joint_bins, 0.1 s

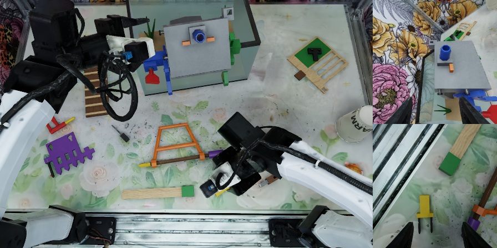R joints 46 80 49 -50 -21 -78, 133 -81 73, -15 36 -92, 82 56 9, 62. L joints -14 82 78 -21 39 69, 381 99 329, 52 -78 -34, -66 -12 -74, 61. Camera -1 3 844, 34 2 -94, 1 -100 -2

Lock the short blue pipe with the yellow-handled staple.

128 127 128 128 128 129 168 128 128 128 128 128 128 166
